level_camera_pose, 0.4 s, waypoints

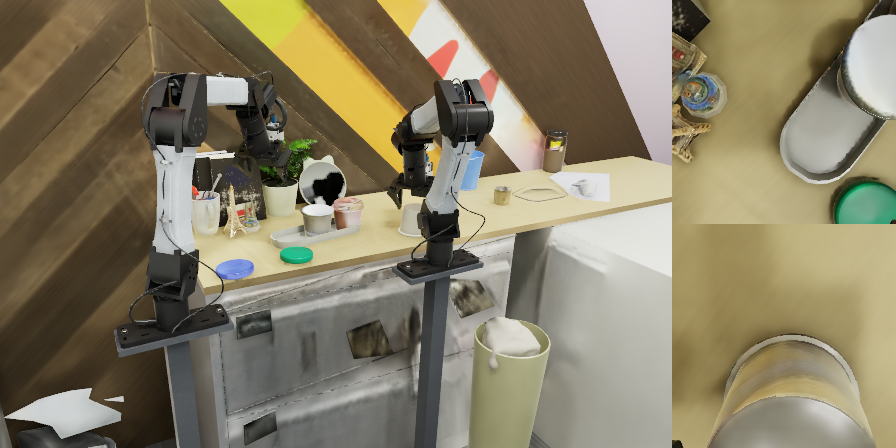R 220 485 1401, 13 95 27, 90 0 -43, 91. L -170 366 1305, 14 89 43, 95 0 -32, 91. Camera 555, 0 36 93, 100 0 0
R555621600513595527590500457091 L457591576514589543595500468091

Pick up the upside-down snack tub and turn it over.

R555623600513596525590499457092 L457592576514589543595501468092
